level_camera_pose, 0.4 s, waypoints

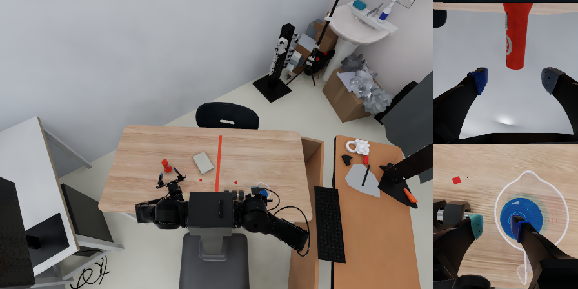R 180 1208 342, 3 70 71, 100 -9 4, 33. L -295 1190 469, -37 16 91, -93 1 -38, 70. Camera 1292, -2 88 47, 100 2 0
R545802336503570571600491504033 L426797367463516591407501462070

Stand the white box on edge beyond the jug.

R536794337497570571599491513034
